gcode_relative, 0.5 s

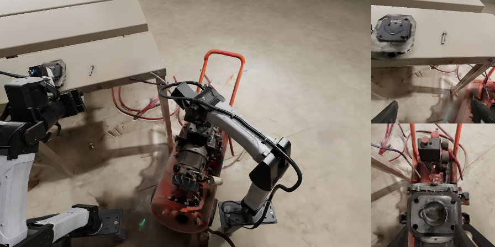R 324 -133 697, 50 -17 -85, -35 -93 -3, 52. L 299 298 872, 86 7 -50, 15 -98 12, 84. Camera -150 -43 1363, 56 -4 -83, -6 -100 0

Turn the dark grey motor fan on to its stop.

T1 G91 G1 X0.0 Y0.0 Z0.0 A0.0 B0.0 C0.0 S50.8
T2 G91 G1 X-23.1 Y-47.8 Z-32.3 A-5.2 B0.0 C-1.6 S84.3
